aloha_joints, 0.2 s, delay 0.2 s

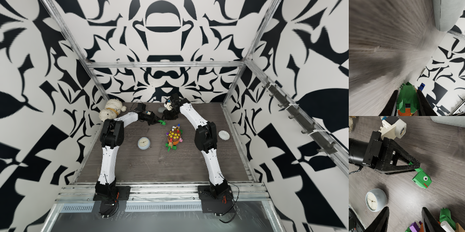R joints 26 135 129 -61 -27 12, 457 2 133, 11 57 -81, 36 -79 -50, 46. L joints -12 140 106 -23 53 -59, 506 60 45, 13 -84 -53, 45 -42 79, 23. Camera -54 -57 801, 63 -1 -78, -1 -100 1
[-0.210, 2.442, 1.845, -0.398, 0.924, -1.024, 0.25, 0.446, 2.351, 2.247, -1.059, -0.477, 0.218, 0.50]

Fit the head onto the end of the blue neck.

[-0.200, 2.379, 1.749, -0.134, 0.974, -0.772, 0.00, 0.473, 2.357, 2.289, -1.069, -0.398, 0.612, 0.60]
